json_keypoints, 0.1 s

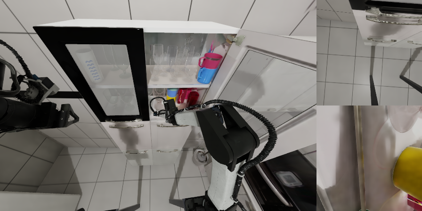R 489 -164 35, 70 -13 -71, 69 -12 71, 15. L 276 282 311, 47 -1 -88, 1 -100 2, 94. Camera 54 -21 582, 69 -9 -72, -11 -99 2
{"right": {"points": [405.1, -148.2, 119.3, 476.4, -162.2, 22.1, 500.9, -166.6, 47.2]}, "left": {"points": [219.3, 283.5, 416.7, 276.3, 225.2, 311.8, 275.0, 339.2, 309.7]}}

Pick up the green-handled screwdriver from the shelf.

{"right": {"points": [406.5, -150.3, 109.5, 475.4, -164.4, 10.7, 501.0, -168.3, 35.6]}, "left": {"points": [219.2, 283.5, 416.8, 276.2, 225.2, 311.8, 275.0, 339.1, 309.8]}}
